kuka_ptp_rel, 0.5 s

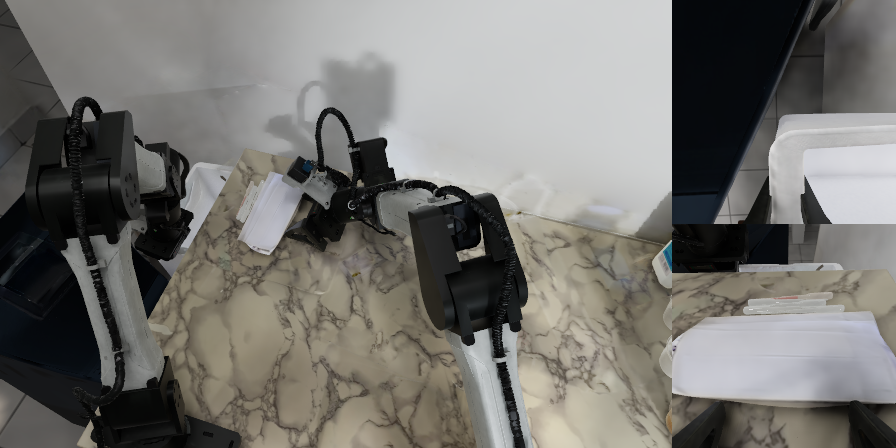R joints 34 142 100 -7 -43 -39, 417 184 13, 2 83 -56, 100 -2 0, 86. L joints 26 122 63 -24 -12 -63, 317 423 -70, 2 24 -97, 100 0 2, 16. Camera -100 -45 759, 56 17 -81, 30 -96 0

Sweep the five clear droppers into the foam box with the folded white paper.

R: PTP_REL {A1 3.98, A2 6.00, A3 11.19, A4 -2.96, A5 2.62, A6 3.60}
R: GRIP(84.8)
L: GRIP(1.7)
